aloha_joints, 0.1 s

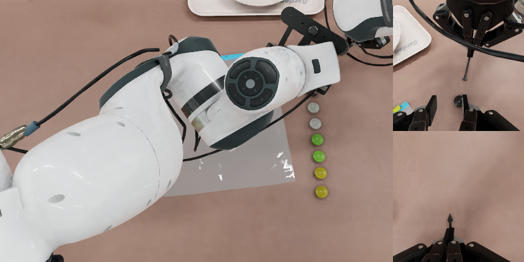R joints 51 26 -24 -125 21 148 63, 505 -281 48, 1 0 -100, -78 -63 0, 2. L joints -88 59 31 -89 -21 175 -20, 441 -184 68, 51 -39 -77, -60 -80 0, 40. Camera -1 0 865, 35 3 -94, 3 -100 -2
[-1.539, 1.025, 0.533, -1.549, -0.371, 3.052, -0.348, 0.45, 0.887, 0.457, -0.422, -2.179, 0.358, 2.582, 1.101, 0.02]

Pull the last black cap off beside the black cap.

[-1.518, 0.865, 0.486, -1.760, -0.365, 3.101, -0.256, 0.44, 0.907, 0.442, -0.396, -2.171, 0.322, 2.576, 1.040, 0.00]
